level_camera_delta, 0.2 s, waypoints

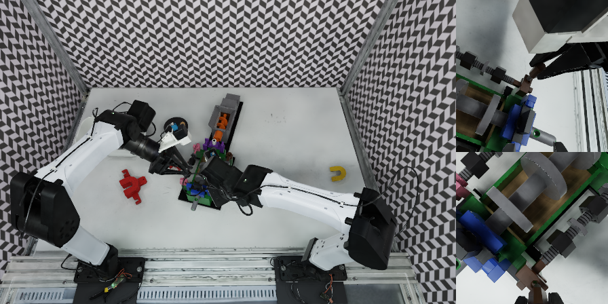R -14 748 331, -25 87 43, 86 0 51, 12. L -122 685 362, 79 59 -20, 7 -40 -91, 24. Camera 880, 1 85 52, 100 -1 0

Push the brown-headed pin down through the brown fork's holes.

R500507499500500500488 L500500500500500500501
